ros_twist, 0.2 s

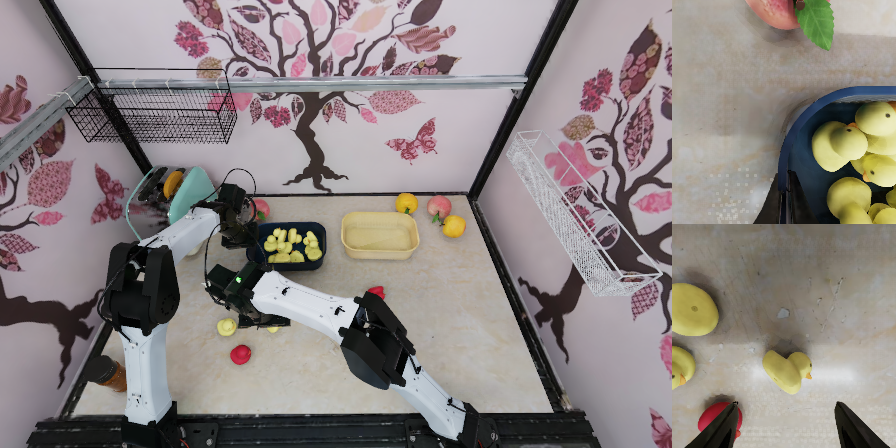R 245 107 76, 20 0 -98, 4 -100 1, 73. L 501 205 51, 34 -10 -93, 2 -99 12, 6. Camera -64 -53 796, 65 -1 -76, -2 -100 0

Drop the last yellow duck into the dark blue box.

right_twist: {linear: {x: 0.010, y: -0.007, z: -0.065}, angular: {x: -0.01, y: 0.01, z: -0.21}}
right_gripper: {position: 0.073}
left_twist: {linear: {x: 0.000, y: 0.000, z: 0.000}, angular: {x: 0.00, y: 0.00, z: 0.00}}
left_gripper: {position: 0.000}
